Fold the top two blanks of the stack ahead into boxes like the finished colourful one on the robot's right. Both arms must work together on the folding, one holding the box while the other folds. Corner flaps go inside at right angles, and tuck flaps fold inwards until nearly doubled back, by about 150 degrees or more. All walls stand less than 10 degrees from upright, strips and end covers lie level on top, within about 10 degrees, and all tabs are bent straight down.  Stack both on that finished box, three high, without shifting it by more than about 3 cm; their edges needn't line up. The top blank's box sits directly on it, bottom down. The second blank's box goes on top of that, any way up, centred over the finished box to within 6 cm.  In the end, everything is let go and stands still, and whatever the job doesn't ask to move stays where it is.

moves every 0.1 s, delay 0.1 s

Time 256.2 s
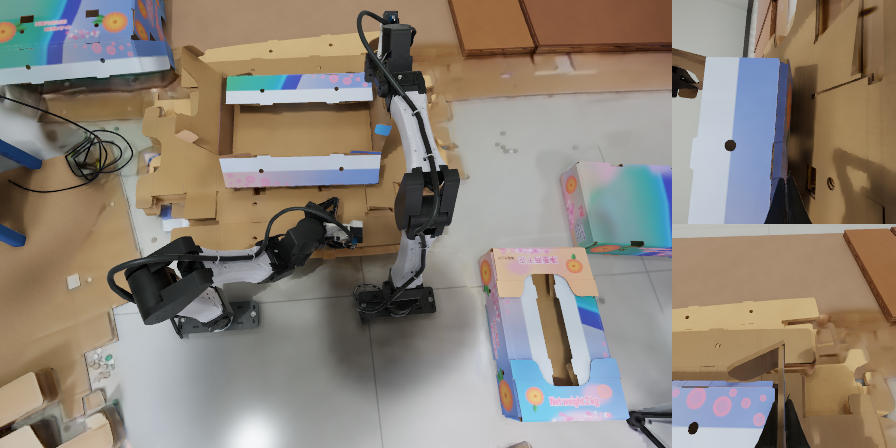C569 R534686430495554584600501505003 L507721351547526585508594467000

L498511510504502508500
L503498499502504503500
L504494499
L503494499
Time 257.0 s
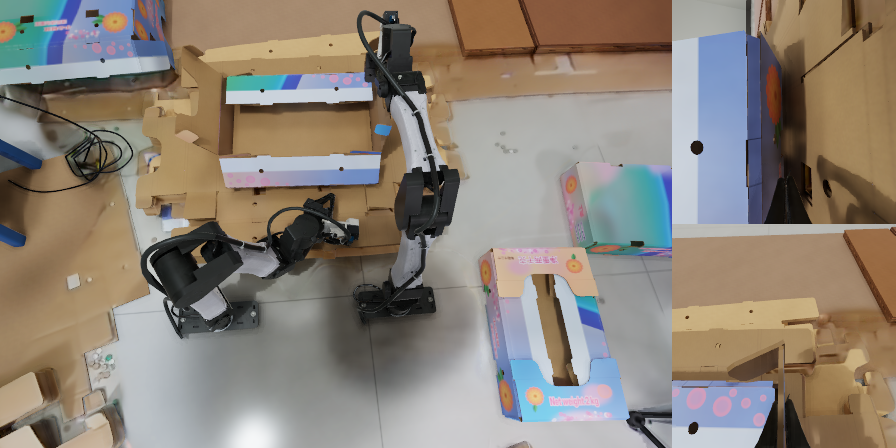C569 R534686430495554584600501505003 L506727355545525585499596472000

L501494500
L501494500
L500495500
L500497500
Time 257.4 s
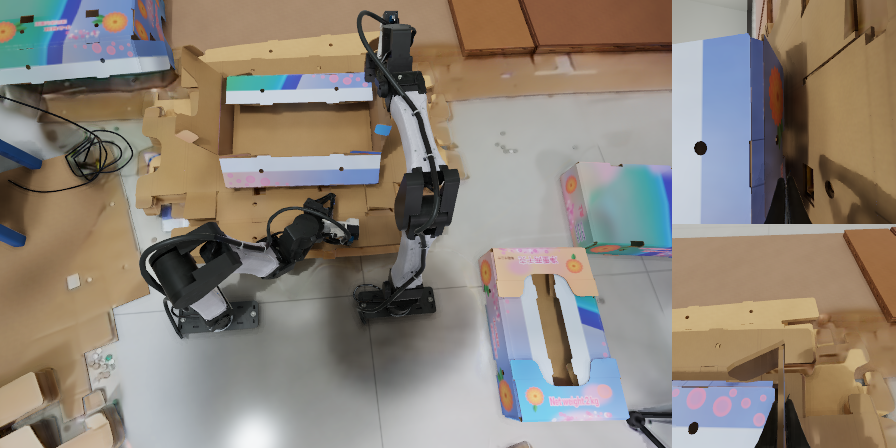C569 R534686430495554584600501505003 L506726355546525585500596472000

hold
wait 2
L500501507
L500502514501500500500
L500504520
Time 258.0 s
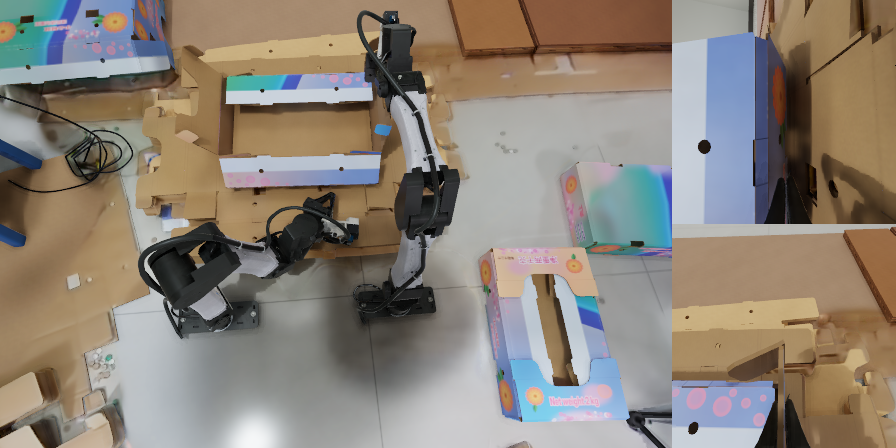C569 R534686430495554584600501505003 L505725356546524586501596473000

L503509522501501501500
L505504519501502502500
L506498516501502503500
L506492516501502502500
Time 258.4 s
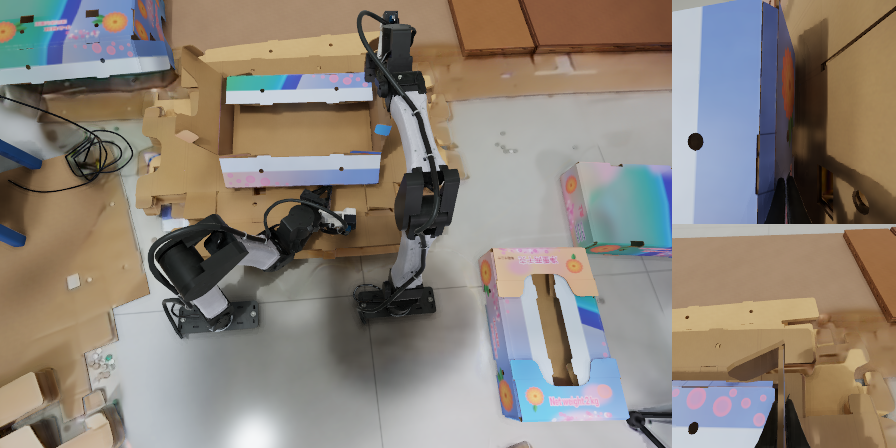C569 R534686430495554584600501505003 L504725362545522586503596474000

L506488518
L505486521
L504485522
L503486522
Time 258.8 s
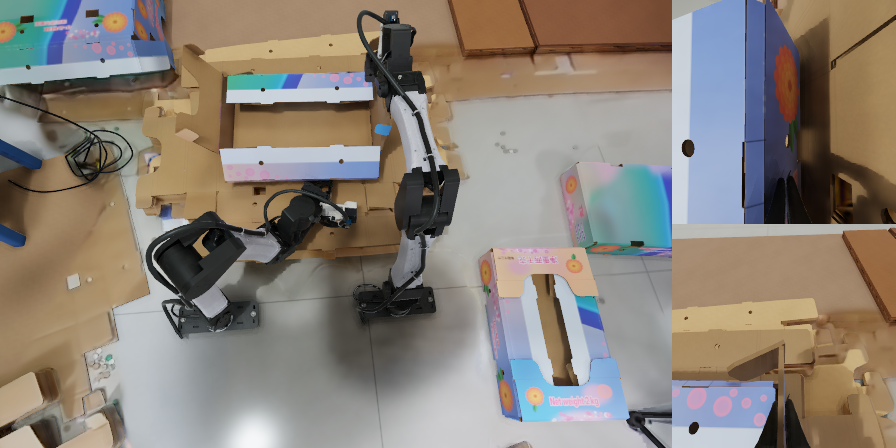C569 R535686431496554584600501505003 L505724366546524586501596472000

L503487520
L503491517
L503494513
L503495512
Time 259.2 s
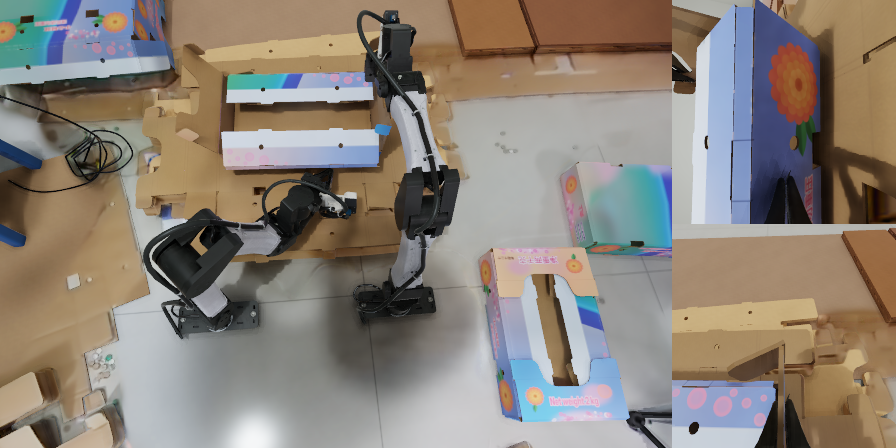C569 R535686431496554584600501504003 L505721371546523586502596473000

L503496513
L503495515
L503496515
L503497514
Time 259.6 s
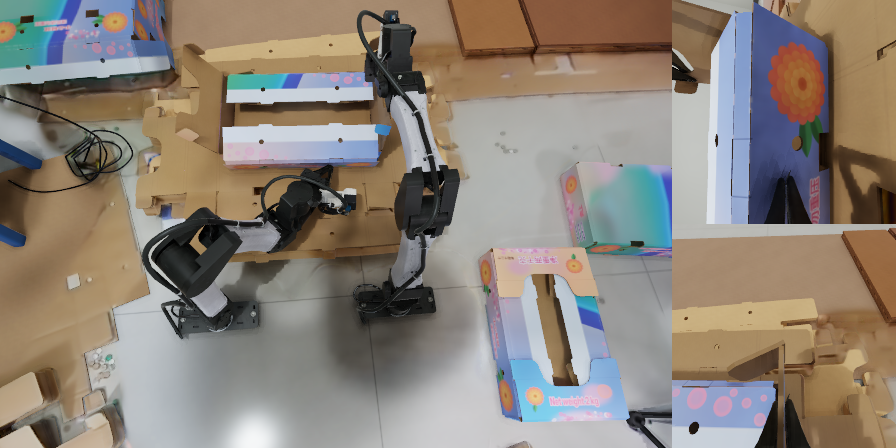C569 R535686431496554584600501504003 L504720373546523586502596473000

L503499511
L504500509
L504501507
L504501507
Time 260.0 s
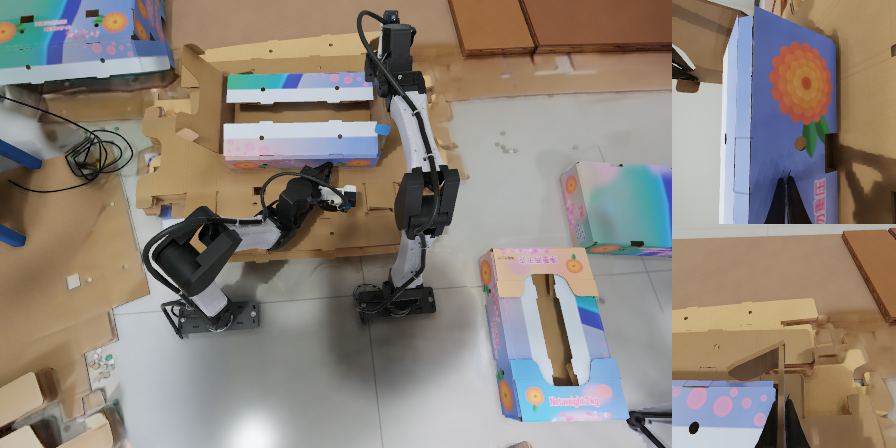C569 R535686431496554584600501504003 L504719374547522586502596474000

L503501507
L503501507
L503502505
L502502502
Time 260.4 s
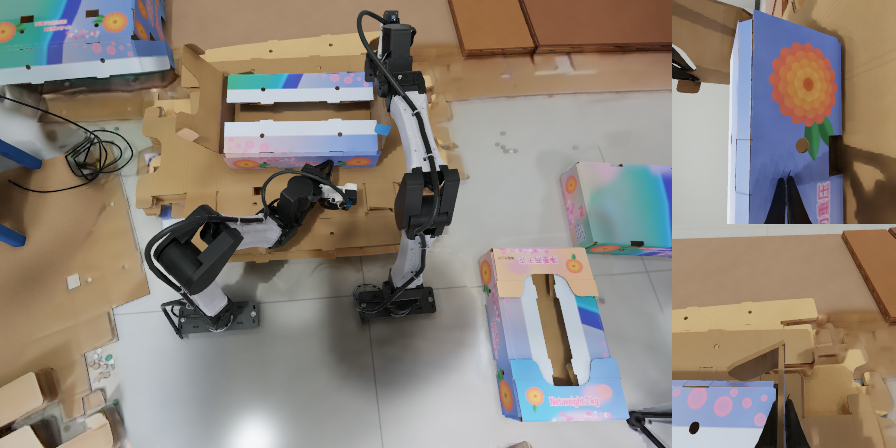C569 R535686430496554584600501504003 L505718375546522586502597474000

L501502501
L500502500
L500502500
L500502500
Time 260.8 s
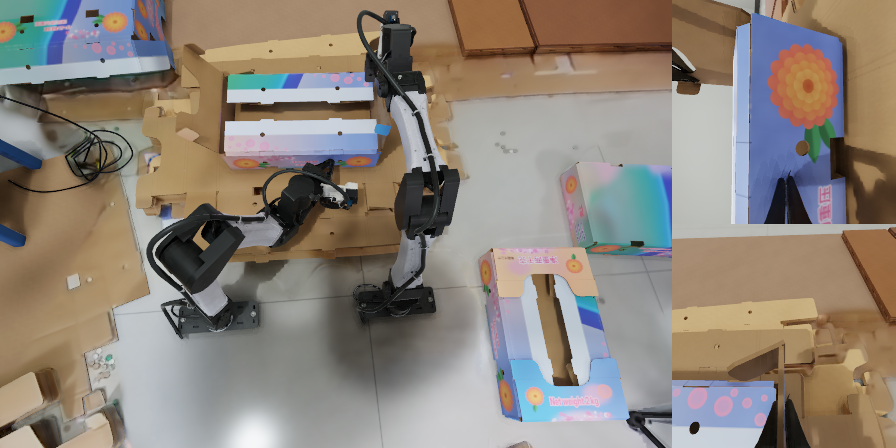C569 R535686430496554584600500504003 L505718376546522586501597475000

L500502500
L500502499
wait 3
L494492484498500495500
L488484468496499490500
L483473467494497481500
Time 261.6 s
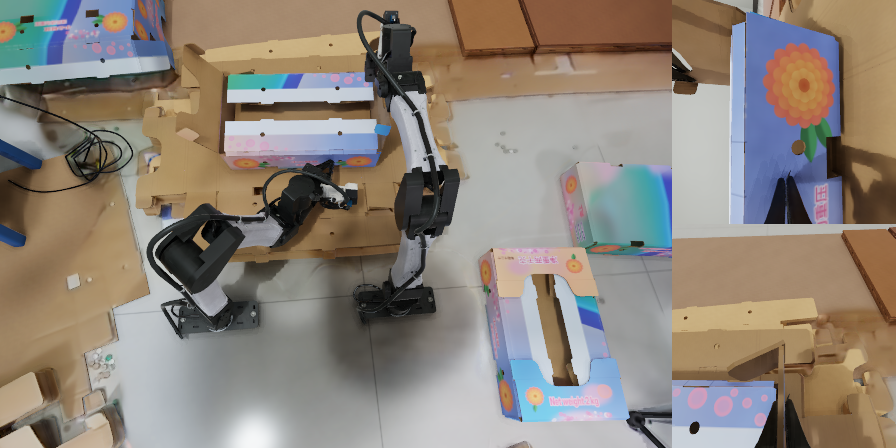C569 R535686430496554584600500504003 L504719375546523586502596473000

L485464475493496473500
L485467485490495469500
L485473488488495468500
L487473491487496466500
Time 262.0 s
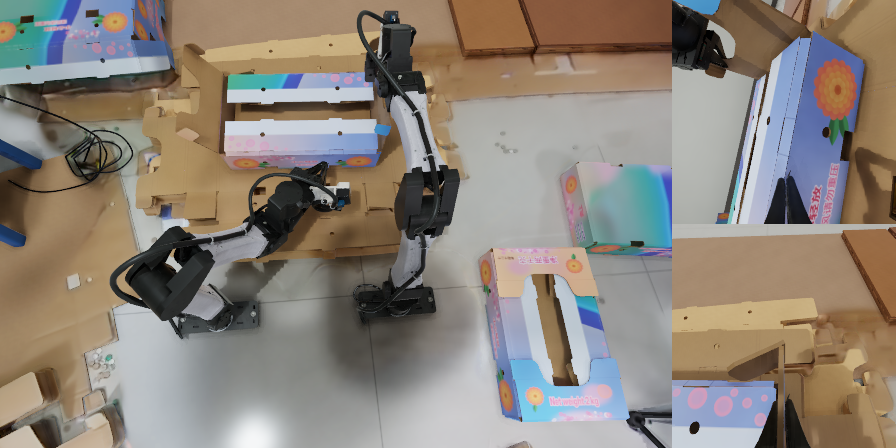C569 R535686430496554584600500504003 L501708368548517586525591468000

L486473494487496466500
L487473500487498466500
L490471505487499465500
L497469520487504465500
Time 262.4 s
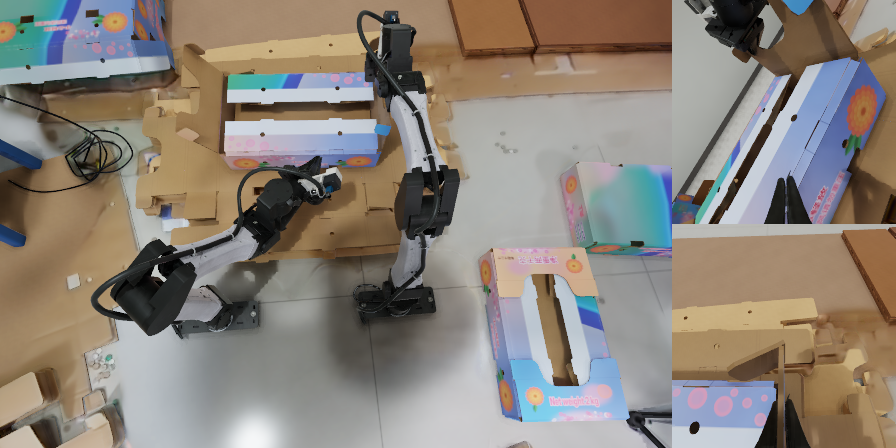C569 R535686430496554584600500504003 L496701368548513587553575460000

L503464532488508465500
L511467546488513467500
L518477551487518470500
L522480553487521471500
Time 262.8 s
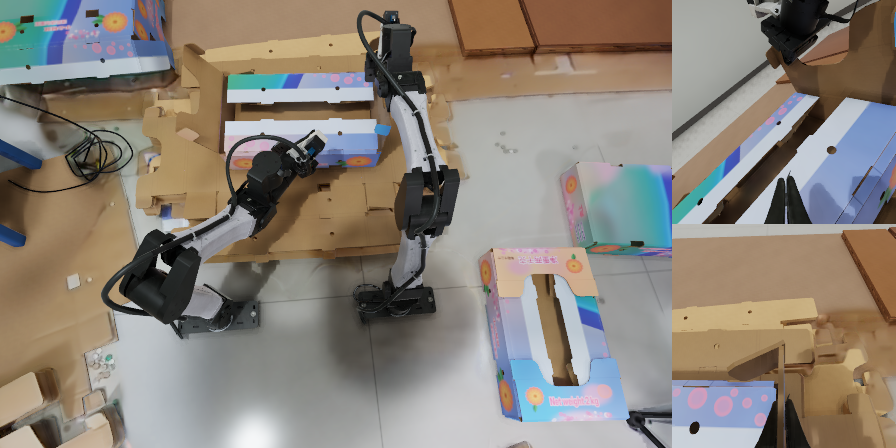C569 R535686430496554584600500504003 L495691383553506585572549452000

L523479552487523472500
L530480549488522475500
L535482546489521479500
L545486541490519484500
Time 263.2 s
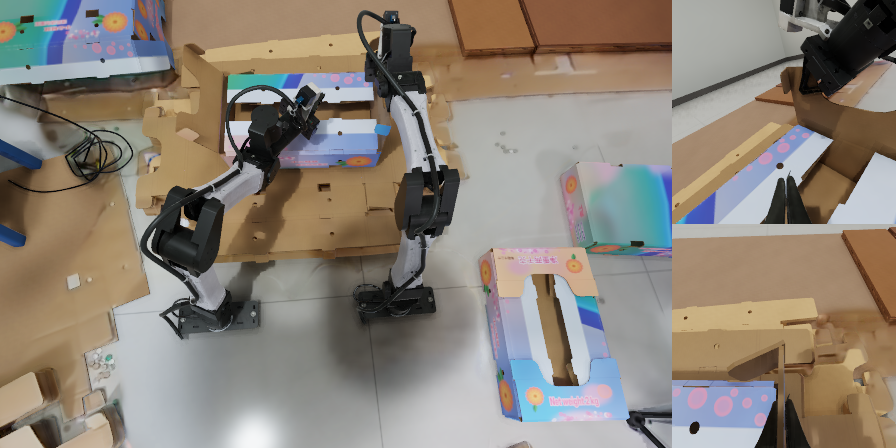C569 R535686430496554584600500504003 L501686405567499574573524435000

L548490540491517489500
L551493539492515492500
L553494537493514494500
L538495521496510496500
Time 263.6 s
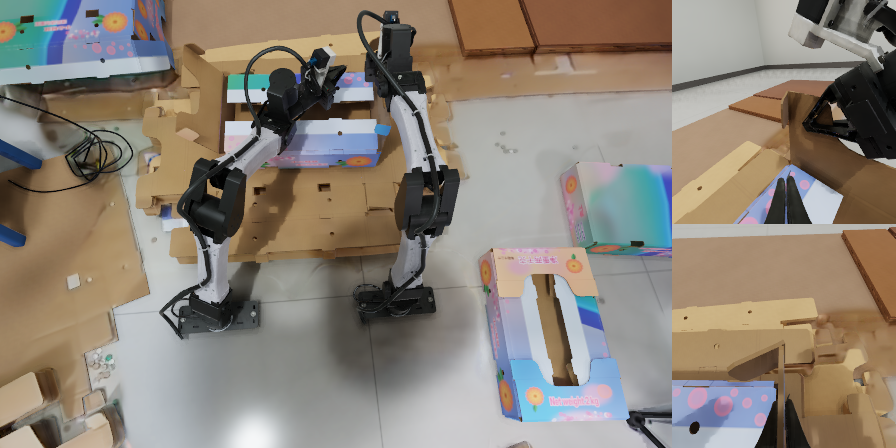C569 R535686430496554584600500504003 L514683423576497565564510424000

L524497503498507497500
L513496494499505498500
L508496495500504498500
L508498495500503499500
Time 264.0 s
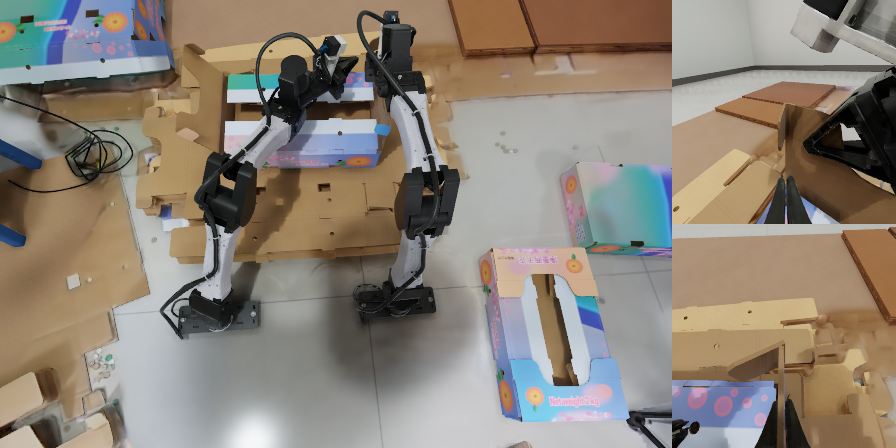C569 R535686430496554584600500504003 L520683427580497560560506421000

L507500496
L506500497
L505500498
L503501499
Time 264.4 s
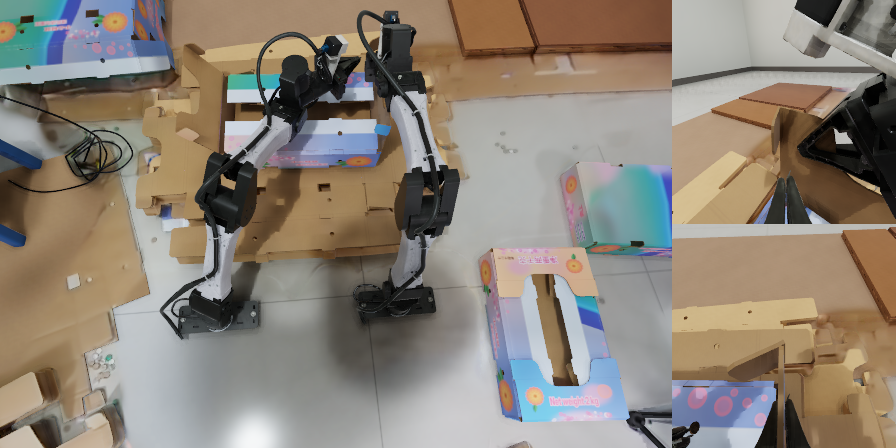C569 R535686430496554584600500504003 L521682426581496559559506419000

hold
hold
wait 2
L505500504
L510499508
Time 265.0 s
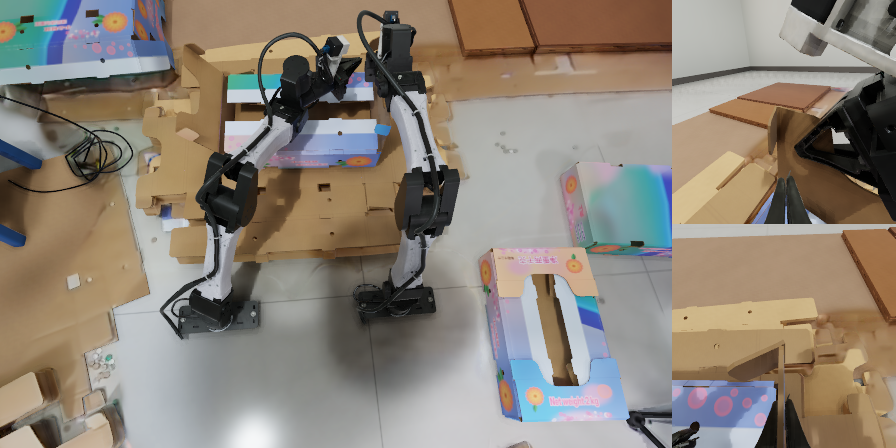C569 R535686430496554584600500504003 L522682426581496558558506419000

L515501511
L516503512
L510503509
L507502508
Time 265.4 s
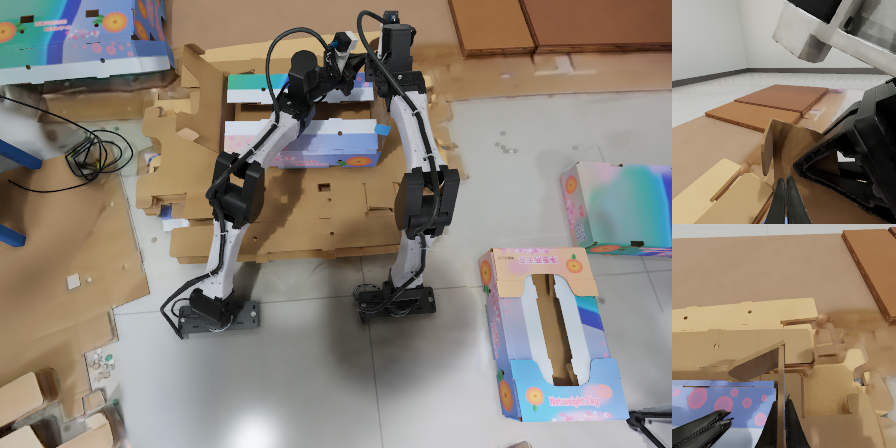C569 R535686430496554584600500504003 L527682429582496557557506418000

L505500509
L505499509
L504501508
L501503508499497501500
